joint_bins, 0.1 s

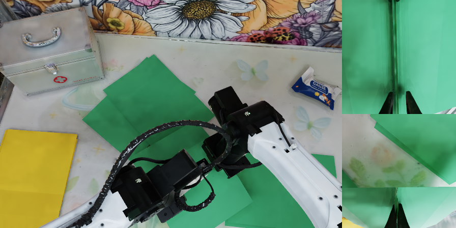R joints 28 116 93 -68 -13 82, 315 -91 87, -13 20 -97, -81 -58 -1, 2. L joints -50 101 74 -47 2 4, 237 11 93, 14 -22 -97, -82 -58 1, 20. Camera 149 3 772, 40 3 -92, 8 -100 0

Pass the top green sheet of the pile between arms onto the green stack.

128 128 128 128 128 128 0 128 126 127 127 128 128 109
